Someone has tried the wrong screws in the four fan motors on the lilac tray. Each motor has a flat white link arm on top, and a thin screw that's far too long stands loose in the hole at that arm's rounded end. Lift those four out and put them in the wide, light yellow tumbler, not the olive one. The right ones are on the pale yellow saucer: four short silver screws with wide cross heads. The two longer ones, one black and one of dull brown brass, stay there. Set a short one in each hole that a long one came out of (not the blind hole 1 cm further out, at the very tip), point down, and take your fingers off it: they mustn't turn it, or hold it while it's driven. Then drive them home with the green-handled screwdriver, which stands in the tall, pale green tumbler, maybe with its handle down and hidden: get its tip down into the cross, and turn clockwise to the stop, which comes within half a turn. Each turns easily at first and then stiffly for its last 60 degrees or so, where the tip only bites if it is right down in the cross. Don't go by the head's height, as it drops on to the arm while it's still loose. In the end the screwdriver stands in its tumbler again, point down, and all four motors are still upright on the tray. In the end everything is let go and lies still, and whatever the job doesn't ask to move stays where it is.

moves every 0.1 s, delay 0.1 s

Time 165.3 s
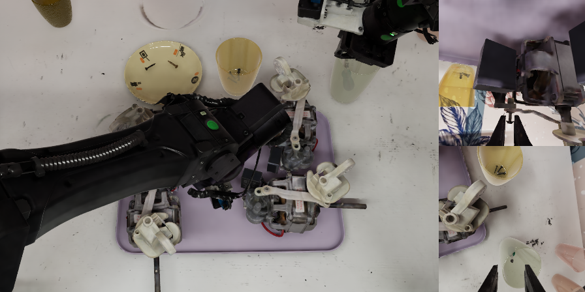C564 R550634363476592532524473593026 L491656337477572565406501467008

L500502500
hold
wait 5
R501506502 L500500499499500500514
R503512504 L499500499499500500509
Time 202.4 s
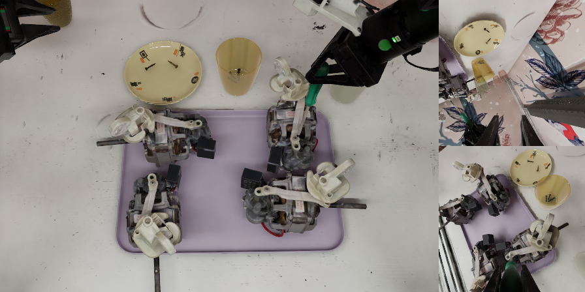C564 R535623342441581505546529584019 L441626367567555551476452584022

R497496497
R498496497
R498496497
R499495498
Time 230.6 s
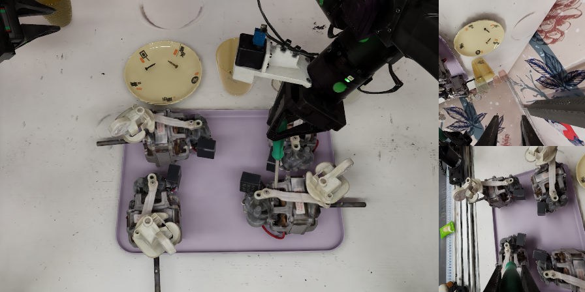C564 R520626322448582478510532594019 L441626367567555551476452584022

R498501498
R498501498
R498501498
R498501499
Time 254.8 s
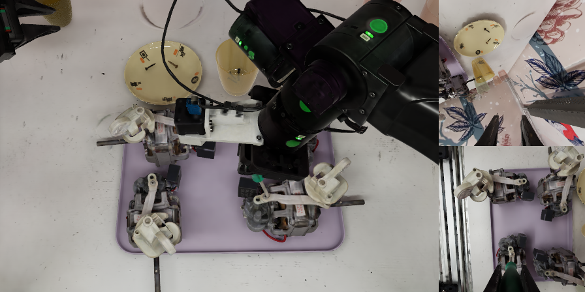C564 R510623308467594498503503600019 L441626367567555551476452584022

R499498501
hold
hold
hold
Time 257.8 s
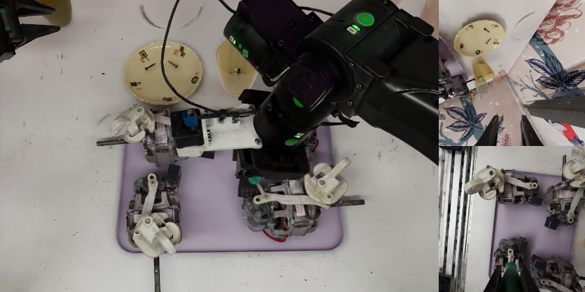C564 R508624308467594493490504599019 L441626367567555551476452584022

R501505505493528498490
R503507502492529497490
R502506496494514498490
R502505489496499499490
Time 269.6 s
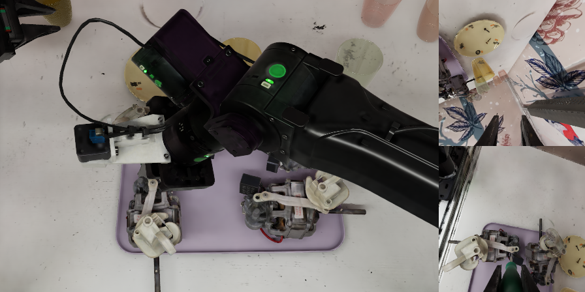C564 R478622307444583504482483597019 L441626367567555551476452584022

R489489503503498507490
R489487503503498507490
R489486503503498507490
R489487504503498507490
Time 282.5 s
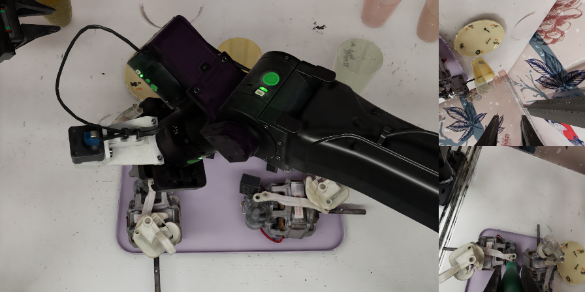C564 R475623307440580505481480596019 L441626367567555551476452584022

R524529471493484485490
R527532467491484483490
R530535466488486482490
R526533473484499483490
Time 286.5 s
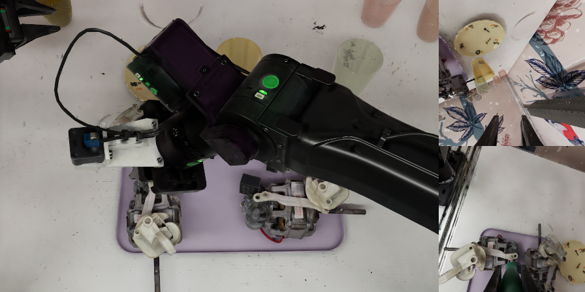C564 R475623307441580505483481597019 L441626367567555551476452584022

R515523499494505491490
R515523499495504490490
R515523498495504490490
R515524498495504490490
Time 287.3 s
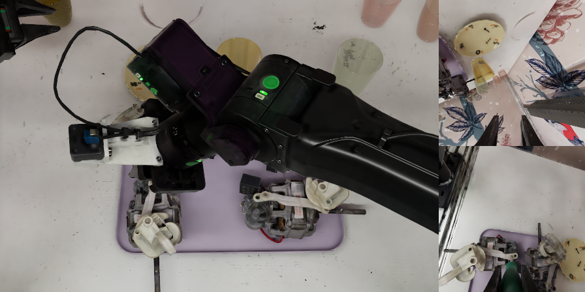C564 R475623307440580506485482597019 L441626367567555551476452584022

R512516508485502493490
R512513512479503495490
R512511512477503498490
R511513508483510498490
R510514504489517496490
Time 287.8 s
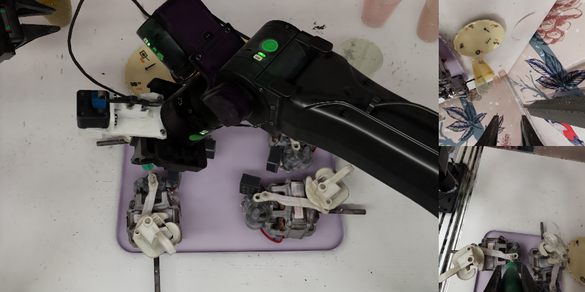C564 R476622312439579495488497599019 L441626367567555551476452584022

R509515501493523494490
R510516501495527493490
R510517501496529492490
R511517501497530492490
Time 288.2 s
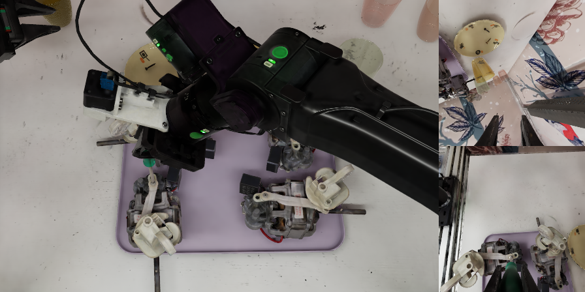C564 R477622314437577503508502600019 L441626367567555551476452584022

R513518502497531492490
R514518503497531492490
R515518503497531492490
R516519502497530492490
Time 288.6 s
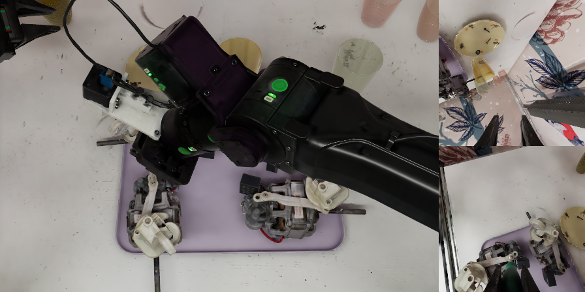C564 R477622314440578520534502594019 L441626367567555551476452584022

R517519501497530492490
R518519501497529492490
R518519500497529492490
R519519500497529491490
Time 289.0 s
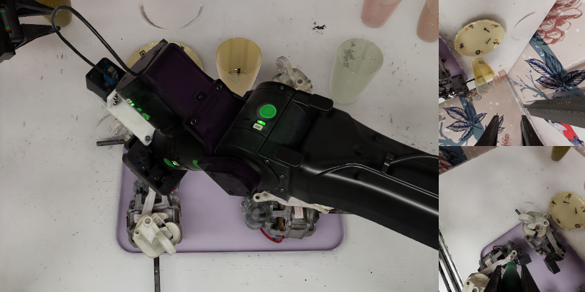C564 R477622314447578534558503582019 L441626367567555551476452584022

R519519500497528491490
R519518500497528491490
R519518499497528490490
R520517499497528490490
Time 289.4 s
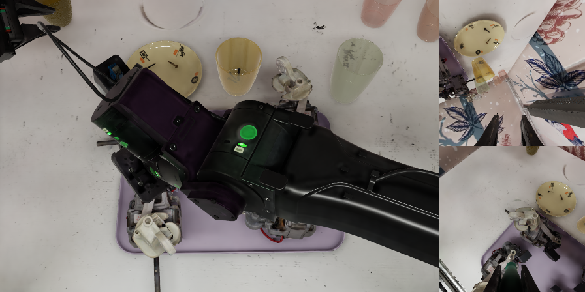C564 R478622314457577547576504564019 L441626367567555551476452584022

R520517498497528490490
R500500500500500500490
R500500500500500500490
R499501498499497500490
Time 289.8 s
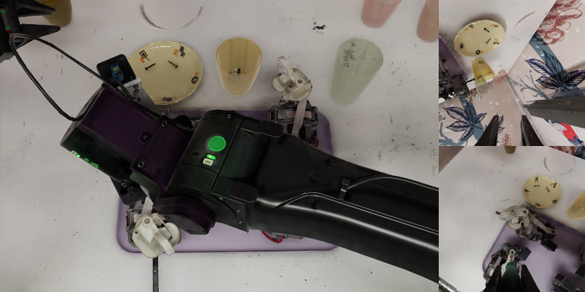C564 R478622314466577553586503550019 L441626367567555551476452584022

R500502498
R500502499
R502506497498503498490
R504511494497507496490
R507516494495512495490
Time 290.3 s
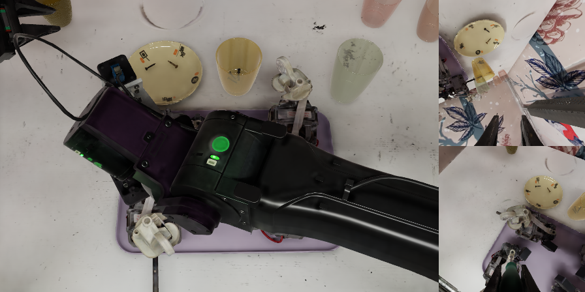C564 R478622314466577554587504550019 L441626367567555551476452584022

R500500500500500500490
R500500500500500500490
hold
R499500498
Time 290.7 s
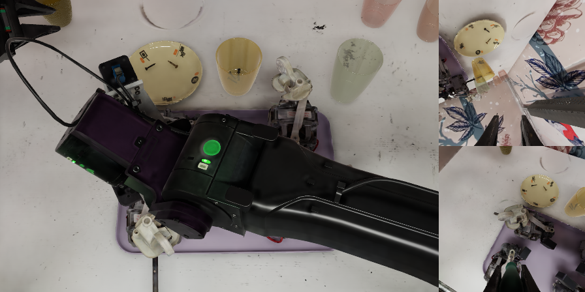C564 R479622314469577555589503546019 L441626367567555551476452584022

hold
R499501499500494500490
R499501499500490500490
R496498498500485501490
R494496498501482501490
R492493499501481502490
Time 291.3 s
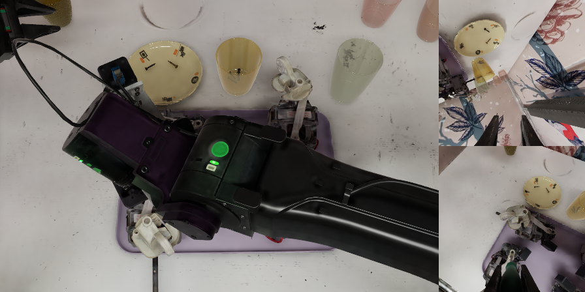C564 R478622314465577554586503551019 L441626367567555551476452584022

R491490498502481503490
R492487499502485504490
R494485500502488505490
R496484500502494504490
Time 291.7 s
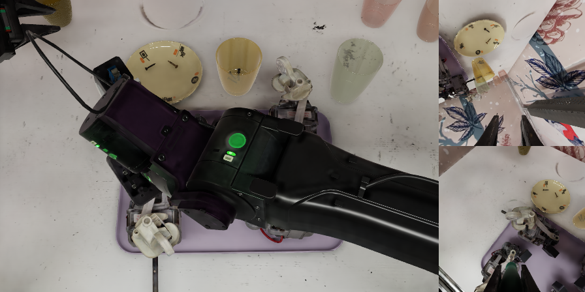C564 R478622314459577549579503562019 L441626367567555551476452584022

R498482500502499504490
R498480499501499503490
R499477499
R501476497500497500490
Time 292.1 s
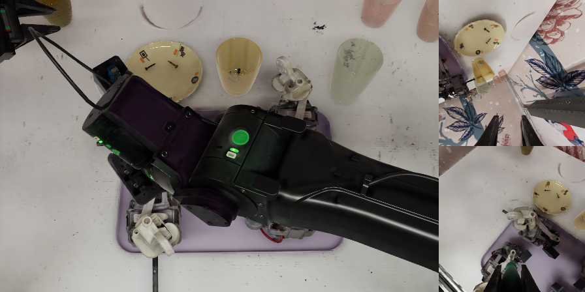C564 R478622314459577548578503563019 L441626367567555551476452584022

R502476495500495498490
R495471503501488498490
R490468511502481497490
R488469515502475496490
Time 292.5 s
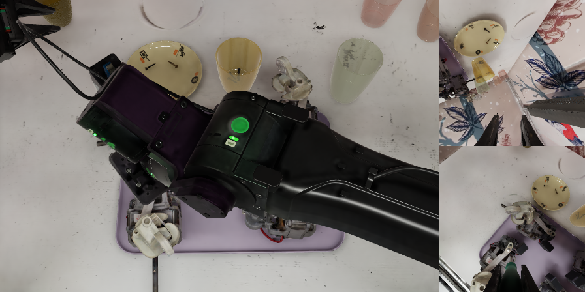C564 R479620313462581544575499566019 L441626367567555551476452584022

R491472516502472494490
R493476512502470494490
R493478509502468495490
R495480508502468497490
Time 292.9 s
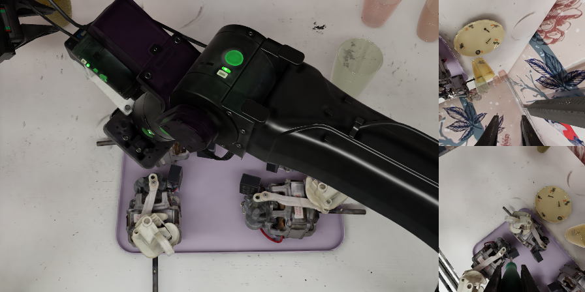C564 R477616320461585534559494581019 L441626367567555551476452584022

R497481509503467499490
R499482508503467501490
R499482508504467502490
R500481508505466504490
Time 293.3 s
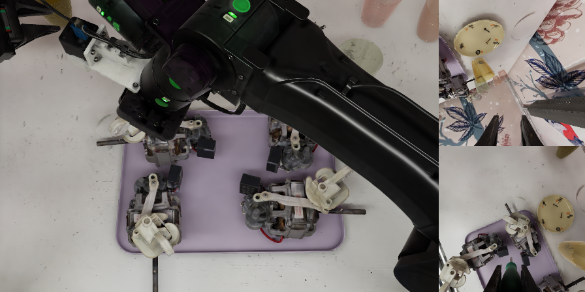C564 R478615325459588523536493593019 L441626367567555551476452584022

R501481508505466506490
R504482507506466508490
R505482508507466510490
R506483508508466512490
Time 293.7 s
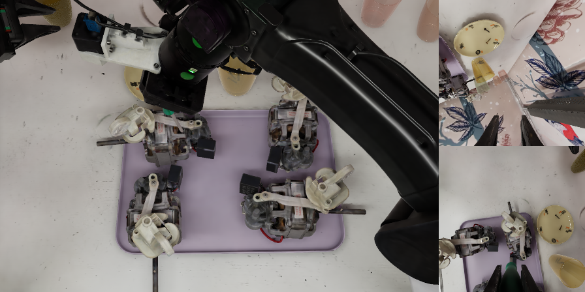C564 R481615330455589512511492599019 L441626367567555551476452584022

R505484509509466514490
R507486509511467516490
R507489508511469517490
R502489504510475515490
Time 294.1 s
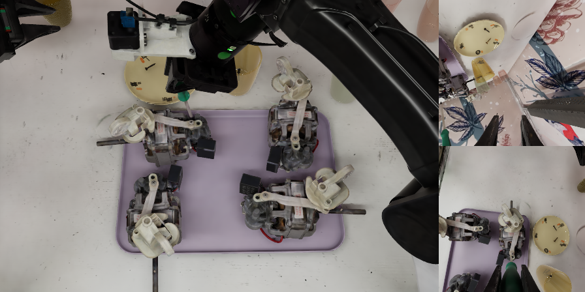C564 R487618334449586501486490598019 L441626367567555551476452584022

R499479503511480516490
R496475502511485516490
R497478500510487514490
R498475500509490513490
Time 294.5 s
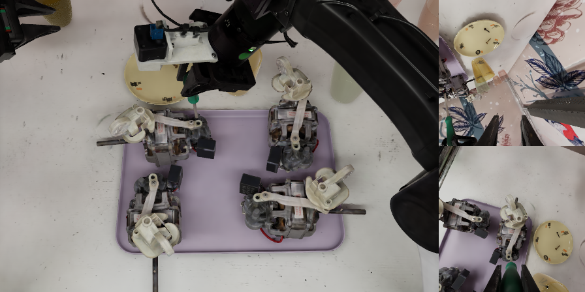C564 R490623336445584494472489595019 L441626367567555551476452584022

R498470500509493512490
R498473498508495511490
R498475496507496509490
R498478496506497509490
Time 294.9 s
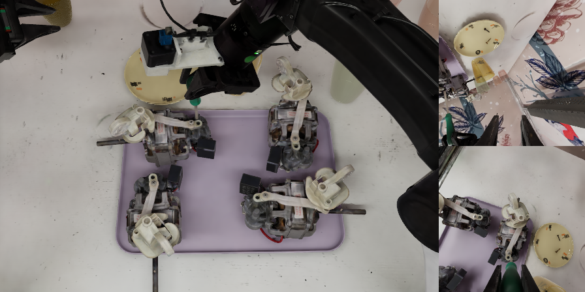C564 R491624336443582493469486594019 L441626367567555551476452584022

R498479496505497508490
R498479496504497508490
R497479497504497507490
R497479497504497507490
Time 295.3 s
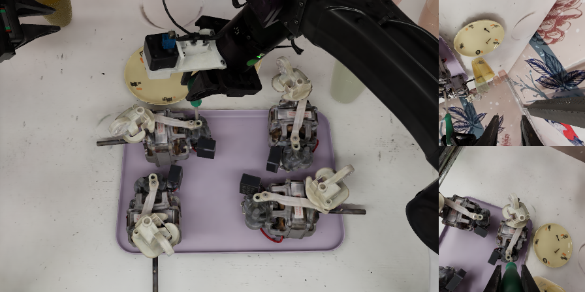C564 R491624336443582494469485594019 L441626367567555551476452584022

R497479497504497507490
R497479497504497507490
R497479497504497507490
R497479497504497507490
R497480499504498506490
R498485500503499505490
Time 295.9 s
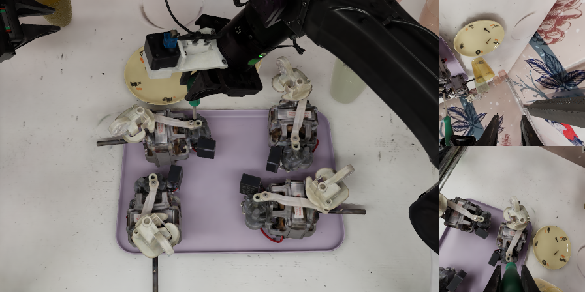C564 R491622335440580494468483593019 L441626367567555551476452584022

R498492501502499503490
R499497502
R499500502
R499501502
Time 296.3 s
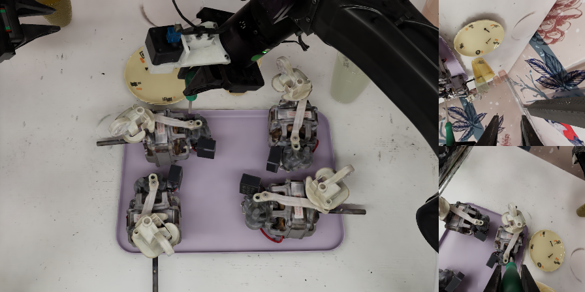C564 R491619334438578495467480592019 L441626367567555551476452584022

hold
hold
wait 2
R500502501
R500504501
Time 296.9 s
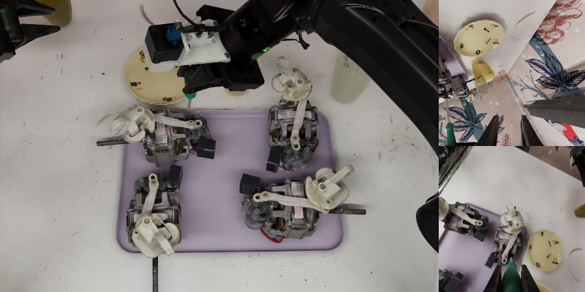C564 R491618335437578496467479592019 L441626367567555551476452584022

R500504501
R500504500
R500504500
R500504500
R500504500
R500504500
R500503500
R501503500
hold
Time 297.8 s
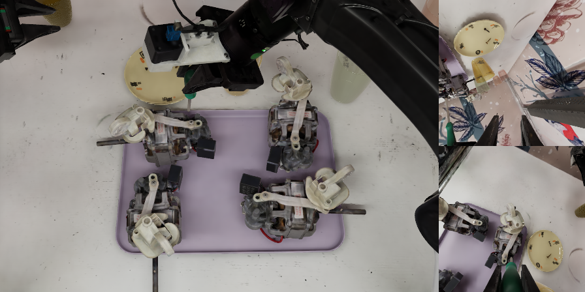C564 R490618335437578495467479592019 L441626367567555551476452584022

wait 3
R501502499
R501502498
R501503497499500499490
R501502497
R500501497
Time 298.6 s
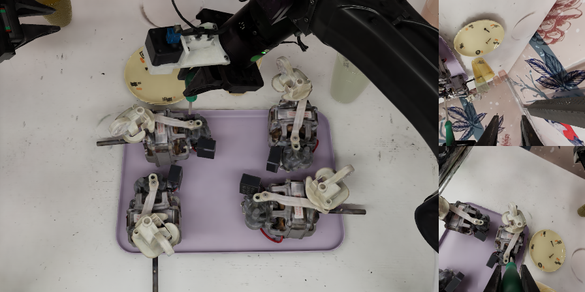C564 R491619335438578494467481592019 L441626367567555551476452584022

R501502496499500499490
R501501496
R501499496
R501499496
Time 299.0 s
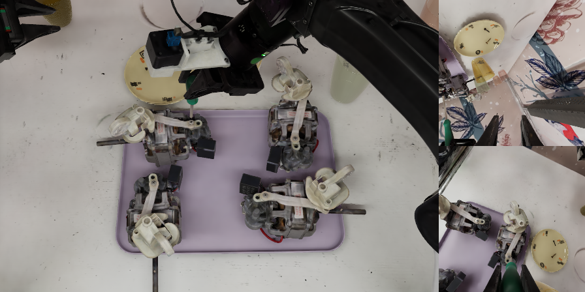C564 R491621334439579493467482593019 L441626367567555551476452584022

R500497497
R501496497
R501496497
R501496497
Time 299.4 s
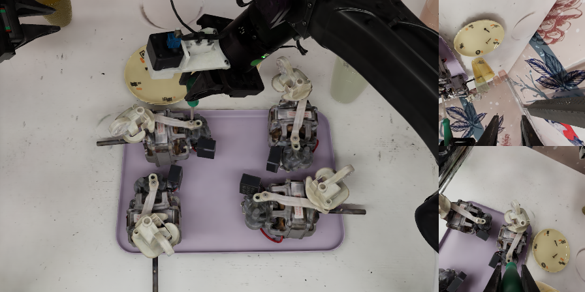C564 R491621334439579493467482593019 L441626367567555551476452584022

R501496497
R501496497
R500496497
R500496498
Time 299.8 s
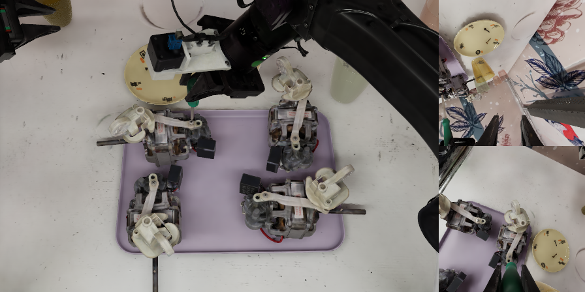C564 R491621334439579494467482593019 L441626367567555551476452584022

R500497498
R500497498
R500497498
R500497498
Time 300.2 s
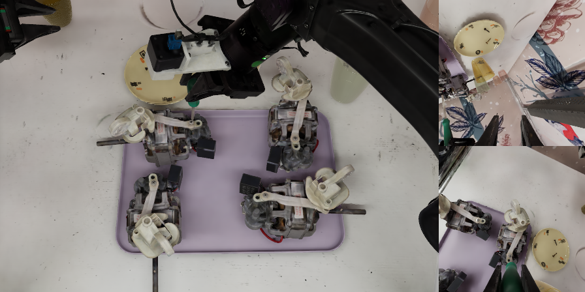C564 R491621334439579494468482593019 L441626367567555551476452584022

R500497498
R500498499
hold
hold
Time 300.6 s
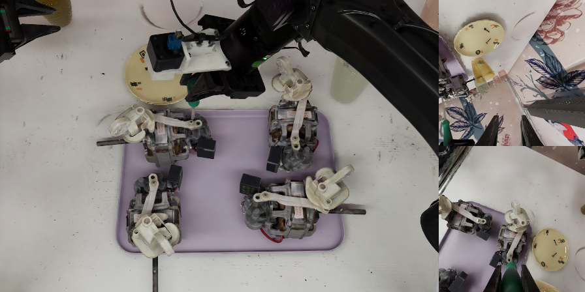C564 R491621333439579494468482593019 L441626367567555551476452584022

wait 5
R499499500
R499498500
R499498500
R498498500
R498498500
R498498500
hold
hold
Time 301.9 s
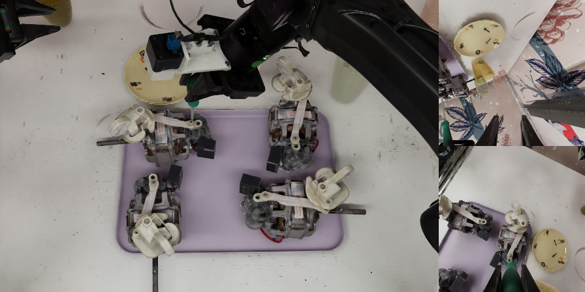C564 R491620333439579494467482593019 L441626367567555551476452584022

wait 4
R499502501499499499490
R499504501
R499508502
R499515501497499498490
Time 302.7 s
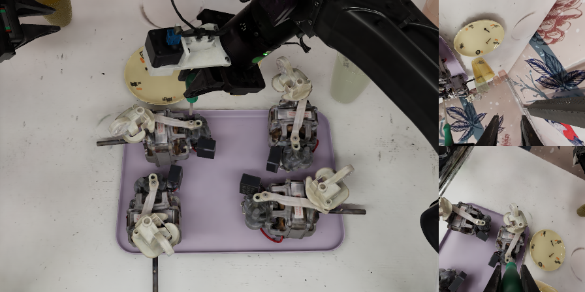C564 R491618333438578495468480592019 L441626367567555551476452584022

R499518501496499497490
R499520501496499497490
R498521502496499497490
R498521502496499497490
R498521502496499497490
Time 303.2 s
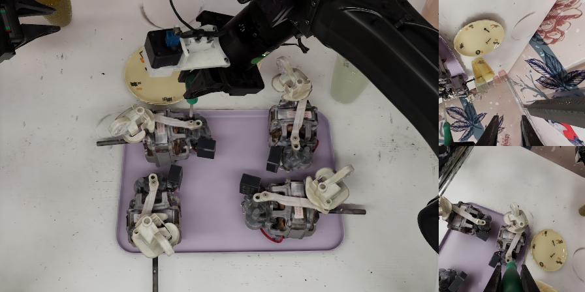C564 R491619333439579494467481593019 L441626367567555551476452584022

R498521502496499497490
R499519502496499497490
R499517501497499498490
R499515501497499498490
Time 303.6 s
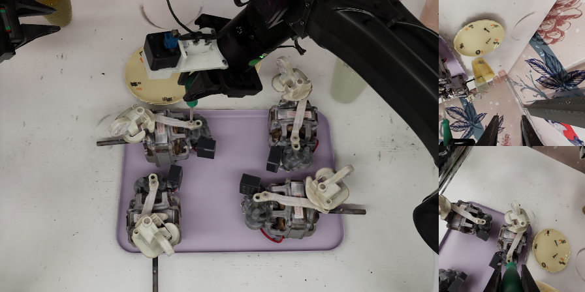C564 R491621334439579493467483593019 L441626367567555551476452584022

R499514501498499498490
R499514501498499498490
R499514501498499498490
R499513501498499498490
R500500500500500500490
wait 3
R502501502500504500490
R503502503500507500490
R505506498498506498490
R508509492495505496490
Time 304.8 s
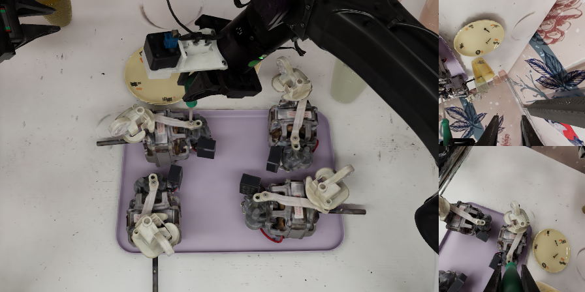C564 R490621334439579494469483593019 L441626367567555551476452584022

R511513484496495493490
R515516475496487491490
R516518473495486491490
R516519473492489490490
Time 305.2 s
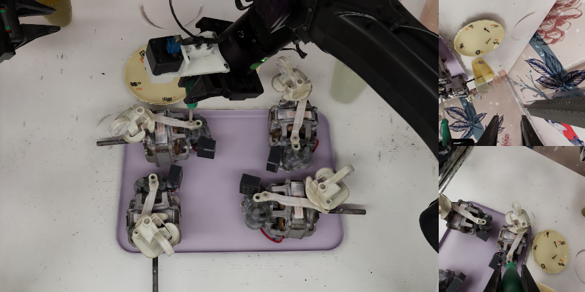C564 R491622332439579493464481591019 L441626367567555551476452584022

R512517482488501491490
R509515488484512491490
R507515493481521492490
R506515496479527492490
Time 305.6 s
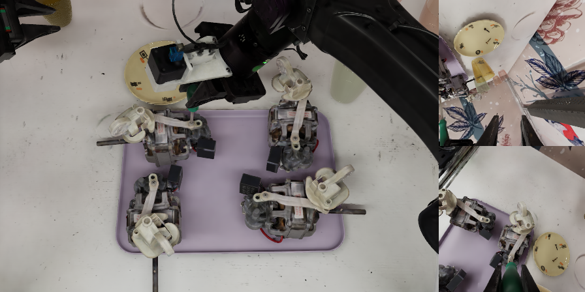C564 R491622332439579492462481591019 L441626367567555551476452584022

R505514497479527494490
R503513498481526495490
R506514489486511494490
R509516481491497493490
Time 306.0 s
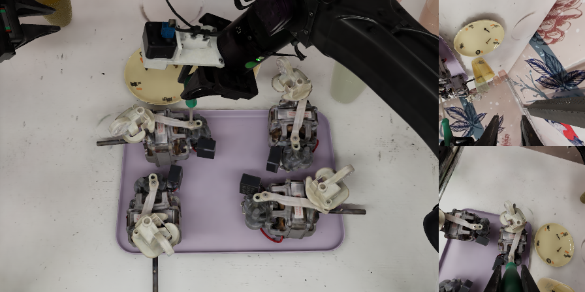C564 R490622335438578498483489598019 L441626367567555551476452584022

R516519473495486490490
R523523468496480487490
R526524473498480485490
R530526480498483484490
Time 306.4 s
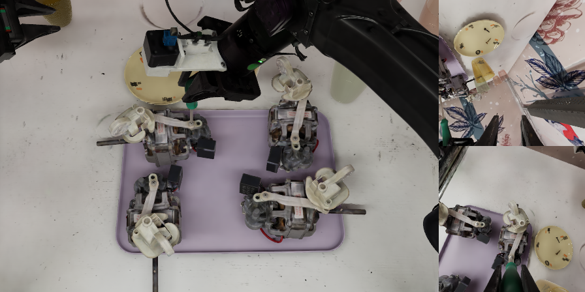C564 R491622333439579495472484595019 L441626367567555551476452584022

R525524487493497485490
R521522493488511487490
R513518494482520490490
R507515494478525493490
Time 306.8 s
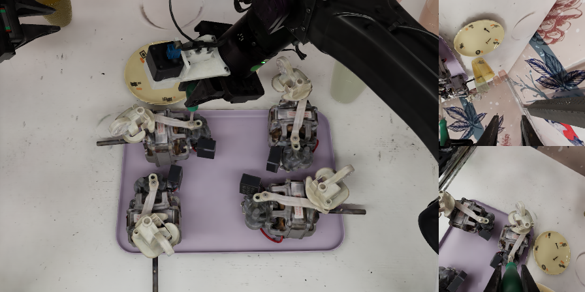C564 R491622332440579493465482592019 L441626367567555551476452584022

R507515493480523493490
R507516491482519494490
R512518484488506492490
R517521478492494489490
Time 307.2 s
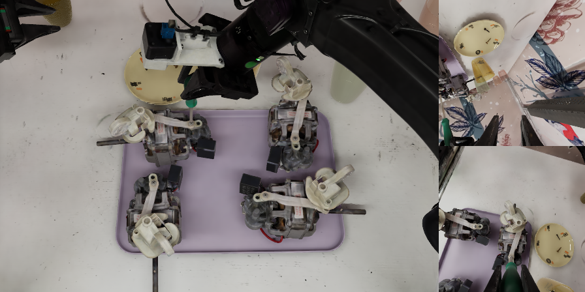C564 R490622335438578497481488597019 L441626367567555551476452584022

R516520482497490490490
R516519488500490490490
R514518494501492490490
R514517496500495490490
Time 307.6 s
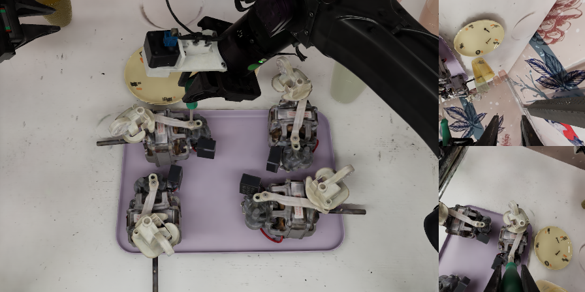C564 R491622333438578495473485595019 L441626367567555551476452584022

R513516500499500491490
R512515503498504492490
R511514507498507492490
R511514510498509493490
